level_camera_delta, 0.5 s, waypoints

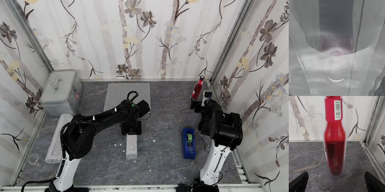R 353 797 626, -1 19 98, 100 2 1, 94. L -61 837 406, -2 100 -2, 100 2 4, 54. Camera 891, 1 78 63, 100 -1 0

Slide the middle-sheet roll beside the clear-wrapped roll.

R500500500500500500500 L504485502502500497486
